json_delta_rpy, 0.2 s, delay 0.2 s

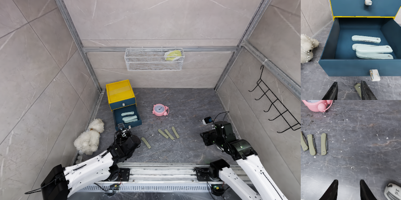R 189 -253 168, 62 17 -77, 26 -97 0, 33. L 228 253 123, 86 30 -41, 33 -94 0, 33. Camera -135 70 875, 65 1 -76, 0 -100 -1

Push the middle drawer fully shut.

{"left": {"position": {"x": 15.8, "y": -9.6, "z": 6.1}, "rotation": {"roll": -0.7, "pitch": -1.1, "yaw": -3.2}}}
